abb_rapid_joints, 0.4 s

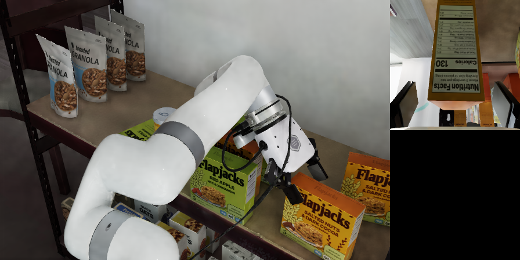R joints 11 6 -101 -44 105 -81, 467 -109 137, -7 -70 -71, 99 -10 -1, 88. Camera -213 -326 744, 66 50 -56, 60 -80 0
MoveAbsJ [10.7,6.3,-100.7,-43.6,104.9,-81.4], vmax, fine, tool0;
g_MoveTo 87.6;

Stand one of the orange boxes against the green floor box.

MoveAbsJ [9.7,5.3,-98.4,-43.5,103.2,-81.1], vmax, fine, tool0;
g_MoveTo 84.6;
